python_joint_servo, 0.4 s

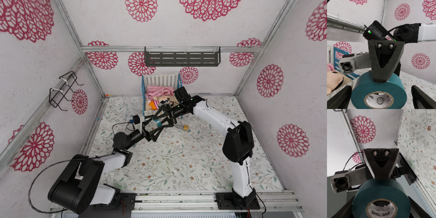R joints 32 124 111 -46 -76 42, 316 88 253, -40 89 -21, -5 -25 -97, 71. L joints -18 85 22 77 37 -20, 312 93 252, 54 -82 20, -84 -52 17, 92. Camera -57 52 804, 64 1 -77, 0 -100 -1
right.servo_j([0.557, 2.160, 1.943, -0.796, -1.321, 0.734])
right.gripper.move(0.071)
left.servo_j([-0.305, 1.476, 0.387, 1.340, 0.650, -0.344])
left.gripper.move(0.092)

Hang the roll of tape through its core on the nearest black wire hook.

right.gripper.move(0.030)
left.servo_j([-0.305, 1.476, 0.387, 1.335, 0.647, -0.341])
left.gripper.move(0.088)
